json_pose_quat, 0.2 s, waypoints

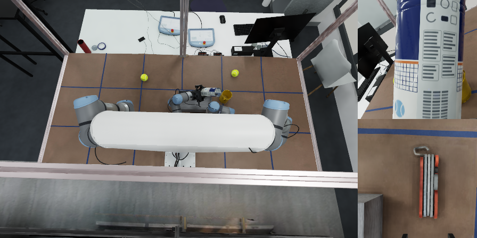R 295 -239 73, 0 0 -100, -100 -4 0, 53. L 498 -211 186, 43 -80 -42, -83 -16 -53, 72. Camera -176 5 1581, 29 1 -96, 2 -100 0
{"right": {"position": [0.295, -0.239, 0.073], "rotation": [0.001, -0.723, 0.691, 0.001], "gripper": 0.053}, "left": {"position": [0.498, -0.211, 0.186], "rotation": [0.118, 0.556, -0.635, 0.523], "gripper": 0.072}}

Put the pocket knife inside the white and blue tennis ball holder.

{"right": {"position": [0.295, -0.241, 0.070], "rotation": [0.001, -0.722, 0.692, 0.001]}, "left": {"gripper": 0.032}}
